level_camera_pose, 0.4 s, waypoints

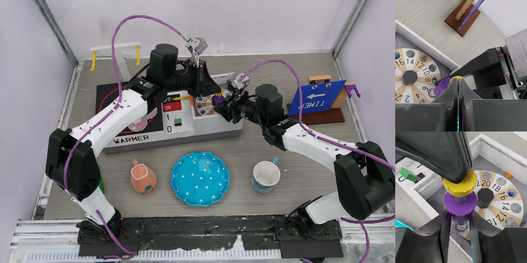R 48 751 544, -76 24 60, 62 1 78, 20. L 35 667 550, 86 32 40, 51 -47 -72, 0. Camera 938, -3 86 51, 100 3 0
R512688386424524560562501578020 L509667388586532540551453428000

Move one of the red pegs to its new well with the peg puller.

R512685386423522560561500579000 L508671387585536539552453429000
